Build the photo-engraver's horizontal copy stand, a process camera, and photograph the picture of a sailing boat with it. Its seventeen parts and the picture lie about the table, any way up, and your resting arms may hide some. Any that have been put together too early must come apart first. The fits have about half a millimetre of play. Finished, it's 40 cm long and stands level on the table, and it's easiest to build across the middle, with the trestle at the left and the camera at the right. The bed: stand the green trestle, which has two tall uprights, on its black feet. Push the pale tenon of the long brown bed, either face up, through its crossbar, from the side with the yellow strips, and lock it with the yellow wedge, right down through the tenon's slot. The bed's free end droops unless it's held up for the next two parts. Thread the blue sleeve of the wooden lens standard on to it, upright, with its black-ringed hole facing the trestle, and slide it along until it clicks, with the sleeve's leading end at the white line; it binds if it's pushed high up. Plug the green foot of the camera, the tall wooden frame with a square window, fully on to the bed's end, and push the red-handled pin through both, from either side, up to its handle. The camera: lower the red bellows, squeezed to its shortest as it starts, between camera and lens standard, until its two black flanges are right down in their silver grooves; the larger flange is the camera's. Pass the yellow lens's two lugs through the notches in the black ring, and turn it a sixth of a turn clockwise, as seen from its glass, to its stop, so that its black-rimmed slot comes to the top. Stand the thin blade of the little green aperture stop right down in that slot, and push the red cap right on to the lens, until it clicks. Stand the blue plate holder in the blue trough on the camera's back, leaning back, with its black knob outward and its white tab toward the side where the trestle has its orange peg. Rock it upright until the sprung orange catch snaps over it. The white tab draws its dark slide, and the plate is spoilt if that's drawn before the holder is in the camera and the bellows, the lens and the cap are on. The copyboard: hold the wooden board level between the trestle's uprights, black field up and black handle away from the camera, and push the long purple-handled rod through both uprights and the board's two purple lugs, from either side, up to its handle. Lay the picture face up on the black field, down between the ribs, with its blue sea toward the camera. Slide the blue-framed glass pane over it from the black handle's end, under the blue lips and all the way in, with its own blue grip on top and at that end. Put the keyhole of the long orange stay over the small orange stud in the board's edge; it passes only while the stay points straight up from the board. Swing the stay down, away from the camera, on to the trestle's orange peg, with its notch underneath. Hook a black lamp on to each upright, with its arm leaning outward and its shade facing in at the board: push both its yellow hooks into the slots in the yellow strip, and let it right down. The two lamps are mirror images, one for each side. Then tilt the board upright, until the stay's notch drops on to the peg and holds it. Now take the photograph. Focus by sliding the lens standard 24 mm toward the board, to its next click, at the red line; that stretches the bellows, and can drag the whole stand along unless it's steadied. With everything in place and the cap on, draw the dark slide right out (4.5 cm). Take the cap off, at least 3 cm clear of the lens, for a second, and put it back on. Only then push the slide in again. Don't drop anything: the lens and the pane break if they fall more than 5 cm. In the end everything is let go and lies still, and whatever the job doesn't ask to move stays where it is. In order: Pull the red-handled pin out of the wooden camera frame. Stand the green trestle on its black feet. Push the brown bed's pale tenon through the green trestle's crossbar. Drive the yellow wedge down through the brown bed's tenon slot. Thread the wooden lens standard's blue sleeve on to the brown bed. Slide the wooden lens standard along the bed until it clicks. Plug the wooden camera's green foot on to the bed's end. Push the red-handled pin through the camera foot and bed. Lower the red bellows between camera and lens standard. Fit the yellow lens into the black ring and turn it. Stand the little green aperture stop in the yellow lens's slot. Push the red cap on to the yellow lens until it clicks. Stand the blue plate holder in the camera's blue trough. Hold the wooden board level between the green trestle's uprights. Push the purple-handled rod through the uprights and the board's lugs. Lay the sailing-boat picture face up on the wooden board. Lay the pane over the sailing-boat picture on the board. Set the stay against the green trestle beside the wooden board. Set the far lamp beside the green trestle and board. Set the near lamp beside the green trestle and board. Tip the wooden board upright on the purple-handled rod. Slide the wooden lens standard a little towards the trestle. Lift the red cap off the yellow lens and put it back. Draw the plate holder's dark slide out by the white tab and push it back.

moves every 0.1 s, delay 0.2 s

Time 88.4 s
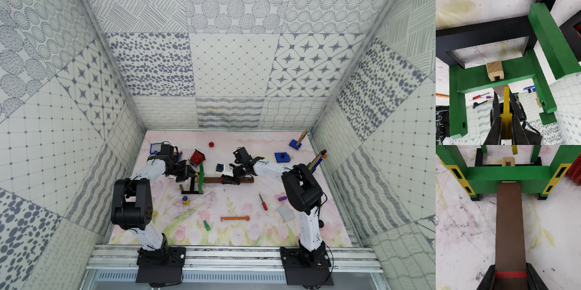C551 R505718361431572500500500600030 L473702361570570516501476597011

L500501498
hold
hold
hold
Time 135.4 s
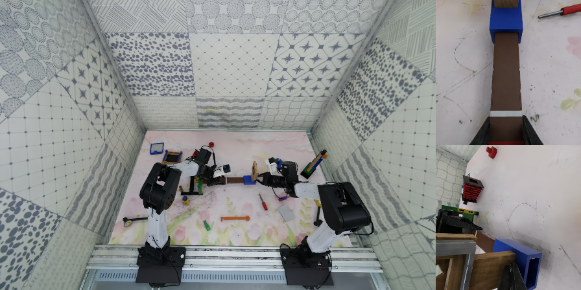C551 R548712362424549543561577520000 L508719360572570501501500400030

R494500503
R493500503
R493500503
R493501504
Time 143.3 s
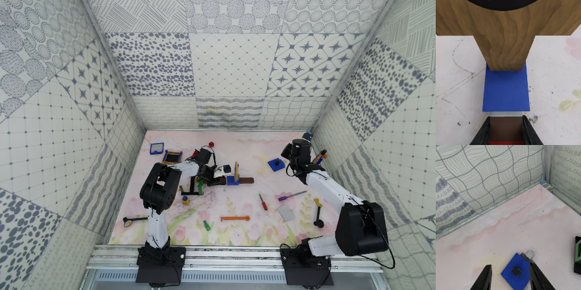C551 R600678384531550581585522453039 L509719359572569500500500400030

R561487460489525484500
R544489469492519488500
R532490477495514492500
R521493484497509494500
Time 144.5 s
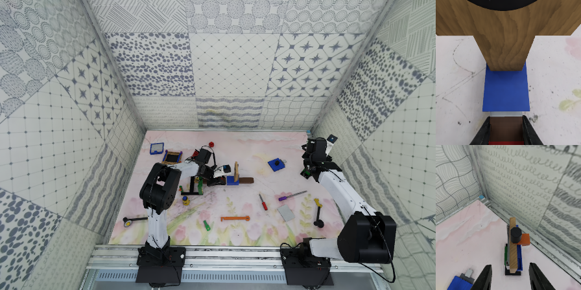C551 R623671371562550561569502428039 L509719359572569500500500400030

hold
hold
hold
hold
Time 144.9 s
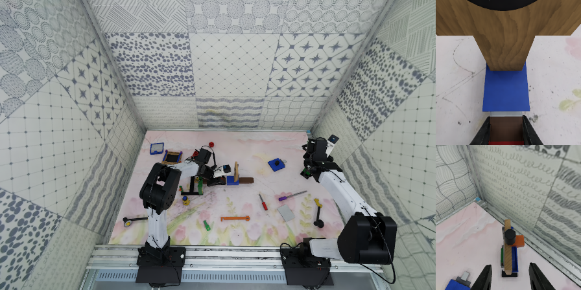C551 R624671371564549559568500427039 L509719359572569500500500400030

R506505509501498501500
R512509517502497501500
R511509518502497501500
R509514521500496501500
R506514520500496501500
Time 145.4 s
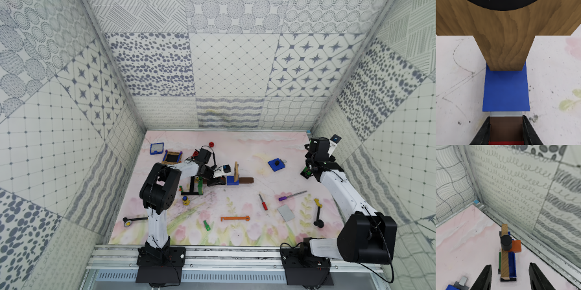C551 R628671372565548559567501425039 L509719359572569500500500400030

R507513520500496501500
R506509517501497501500
R504507515501497501500
R502506514501497501500
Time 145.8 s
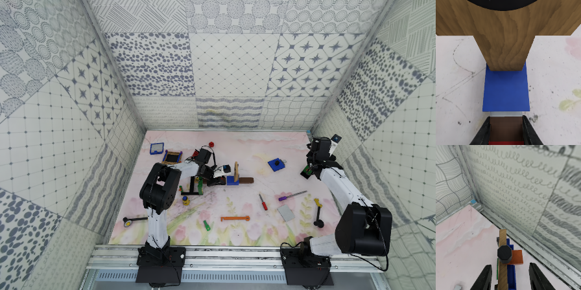C551 R631676375565549558567500426039 L509719359572569500500500400030

R503507513
R503508513
R504509512500498501500
R503509512
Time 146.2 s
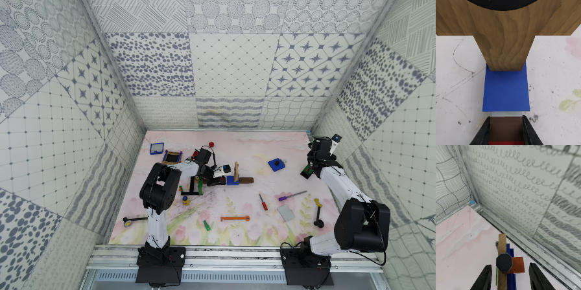C551 R633677376565549558567500425039 L509719359572569500500500400030

R501507511
R500504510500497501500
R499502509501497501500
R498503509501497501500
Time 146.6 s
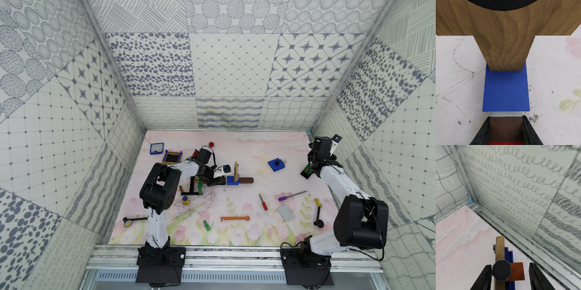C551 R634678377565550557566499425039 L509719359572569501500500400030

R498504508500497501500
R498505508500497501500
R498504507
R498502505
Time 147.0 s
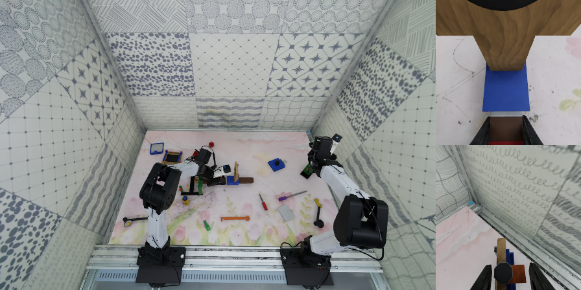C551 R634679378564550558567500426039 L509719359572569501500500400030

R499499503
R500499501
hold
hold
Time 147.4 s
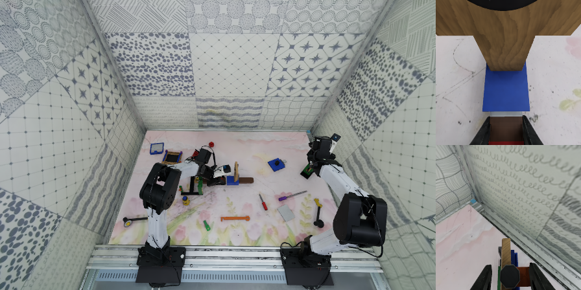C551 R634679380563550559568500427039 L509719359572569501500500400030

R500501499500500500461
R500501499500500500461
R500501499499500500484
R500501499500500500484
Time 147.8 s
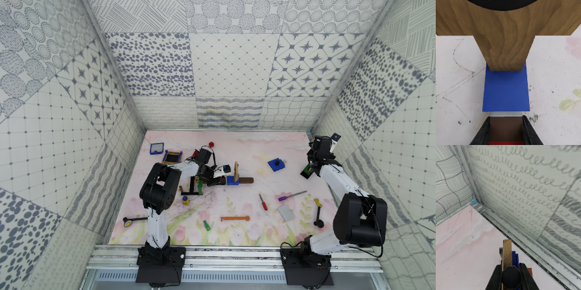C551 R634679380563550560568500427017 L509719359572569501500500400030

R500501499500500500484
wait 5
L500499500500500499490
L500497500500500497490
L500497500
L501497500
L502498500
L503498499
L503498499
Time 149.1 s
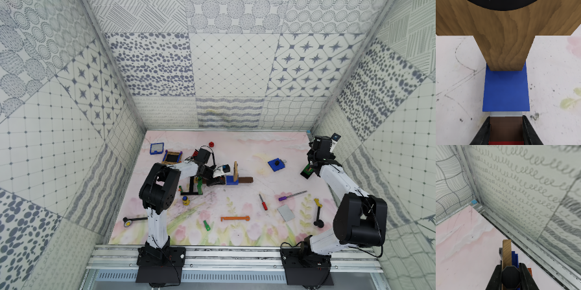C551 R634679380563549560569500427017 L508719360572569501501501400030

L503498499
L503498499
L503498499
L503498499
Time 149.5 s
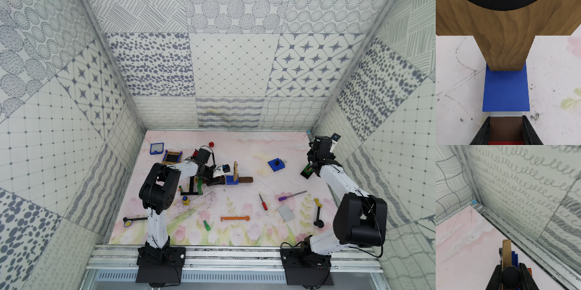C551 R634679380563549560569500427017 L508719360572569501501501400030

L502499499
L502499499
L502499499
L502499499
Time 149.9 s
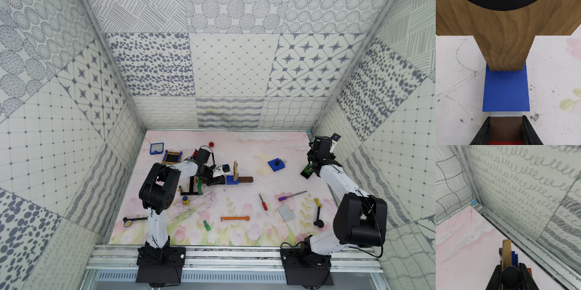C551 R634679380563549560569500427017 L508718360573568501501500400030

L502500499
L502500499
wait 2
R499495497497500501490
R499489494495500501490
R489472497496496501490
R479457500497493500490
R455453504500485499490
R434450509506478498490
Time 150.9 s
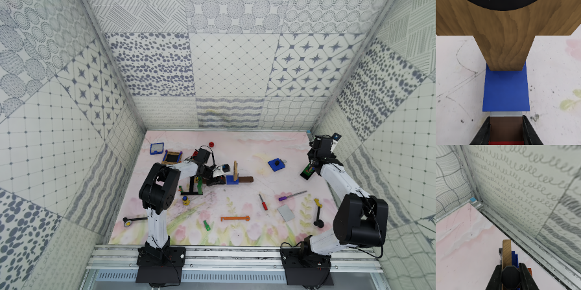C551 R633678378561555557569498428017 L508718360574568501501501400030

R420454510510474498490
R418458509513473498490
R422468502512474498490
R425474497512474498490
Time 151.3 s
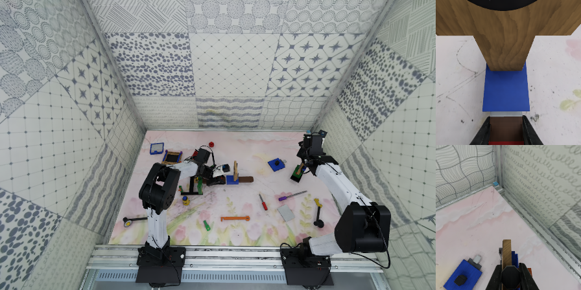C551 R609675378544559568585497447017 L508718360574568501501501400030

R427474493513474498490
R426472491514474500490
R424477487513474501490
R424482483511474501490
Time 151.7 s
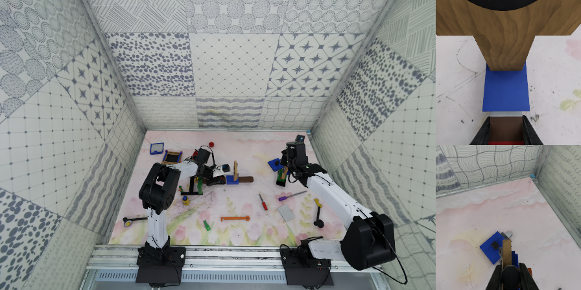C551 R585678373524559577596496472017 L508718360574568501501501400030

R433485483510478502490
R443489483508481502490
R457491490507487502490
R465493495505491501490
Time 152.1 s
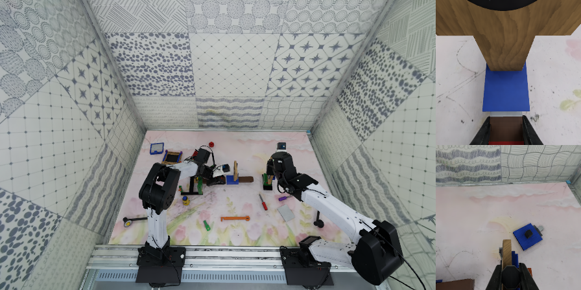C551 R565678366505555583600497496017 L508718360574568501501501400030

R476492500504495501490
R483492503503496501490
R489492504503498502490
R489492505503498502490
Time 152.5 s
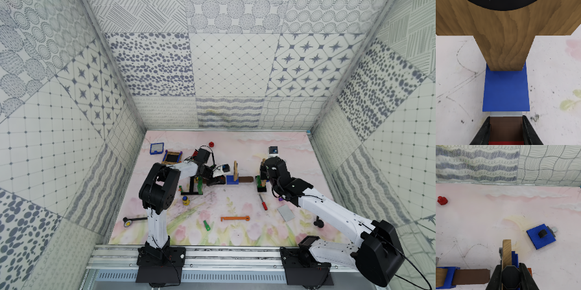C551 R558678363501553585600497501017 L508718360574568501501501400030

R489492505503498502490
R489492504503498502490
R491492504502498502490
R493492504502498502490
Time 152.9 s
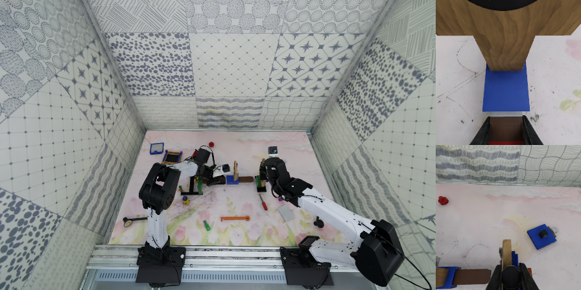C551 R558678364500553585600496502017 L508718360574568501501501400030

R495492504
R496492503
R497492502
R498492502
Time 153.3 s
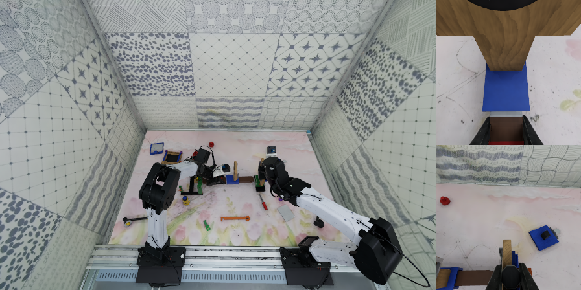C551 R557678364500553585600497502017 L508718360574568501501501400030

R499493502
R500493502
R501493502
R501493502
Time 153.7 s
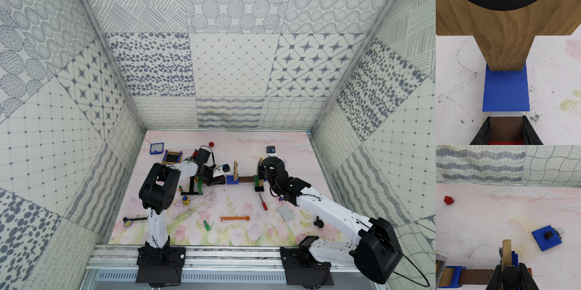C551 R555678364497553585600498504017 L508718360574568501501501400030

R502494502
R502494502
R502494502
R502494502
R502494502
R501492502503502500490
R502491502504503500490
R501491502505503500490
R501491502505503500490
R501491501505503500490
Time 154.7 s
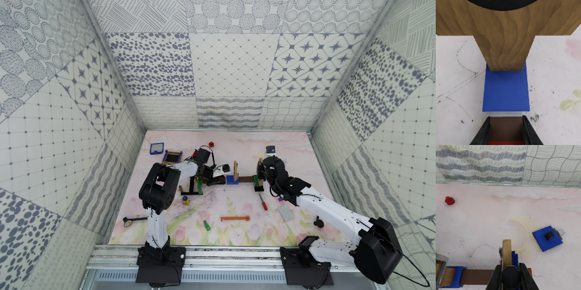C551 R555678364497553585600498504017 L508718360574568501501501400030

R501491501505503500490
R502492501505503500490
R502492502504503501490
R503493502504503501490
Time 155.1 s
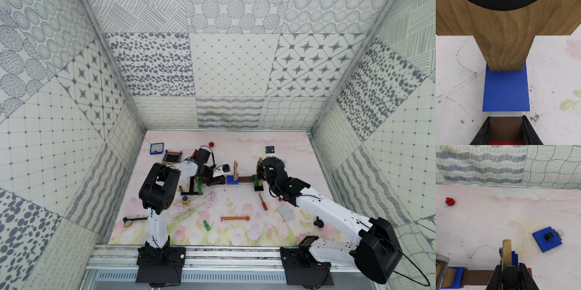C551 R554677364498552586600497504017 L508718360574568501501501400030

R503493502503503501490
R503493502504503501490
R503494501503503501490
R502495501503502501490
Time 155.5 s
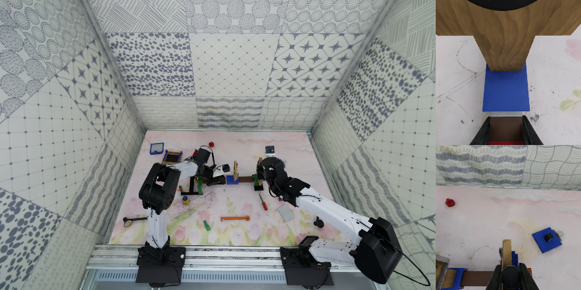C551 R555676364499551586600497503017 L508718360574568501501501400030

R501497500
hold
hold
R500502499
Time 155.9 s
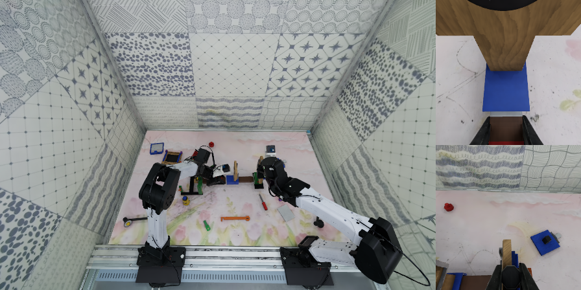C551 R555675365500548588600497501017 L508718360574568501501501400030

R501503499
R500503499
R500503499
R500504499
R500505498498499500490
R499505498
R499505498
R499506498
R498507498497498499490
R498507498497498499490
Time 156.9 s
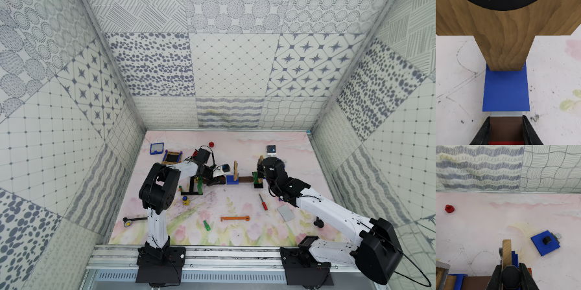C551 R555675365500548588600498501017 L508718360574568501501501400030

R498508498497498499490
R498508498497498499490
R498508498497498499490
R498508498497498499490
R498508498497498499490
R498507498497498499490
R498507498497498499490
R499506499
R499505499
R500504500
R501503500
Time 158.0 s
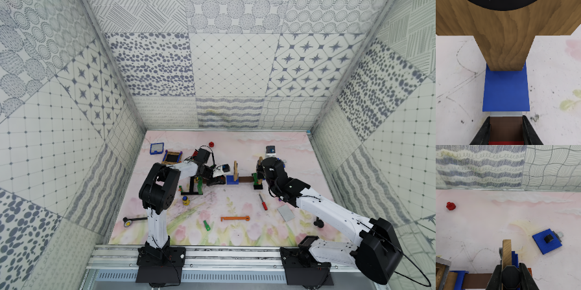C551 R554676364498550587600499503017 L508718360574568501501501400030

R500502500
hold
hold
hold
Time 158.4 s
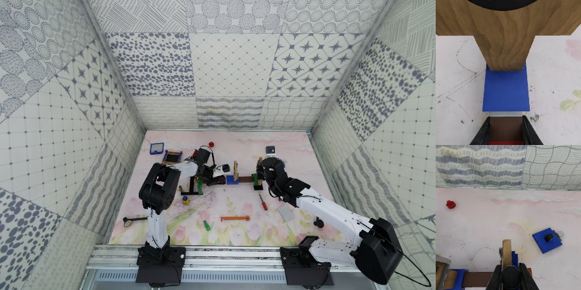C551 R554676364498550586600498503017 L508718360574568501501501400030

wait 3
R500500501
R500501501501502500490
R499501501
R498500500501501501490
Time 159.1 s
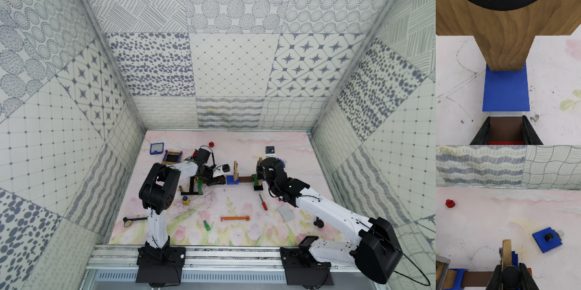C551 R554677364498551586600498503017 L508718360574568501501501400030

R499498500
R499496500
R499496500
R498496501
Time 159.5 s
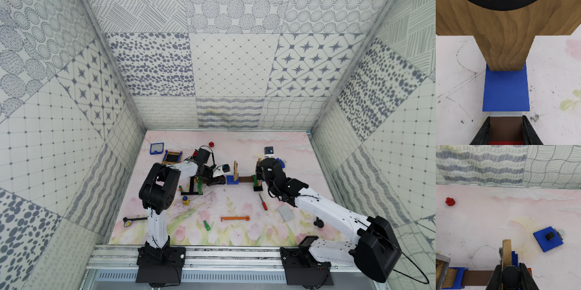C551 R554678364498552586600497504017 L508718360574568501501501400030

R497496501
R496497501
R494496501
R493495501
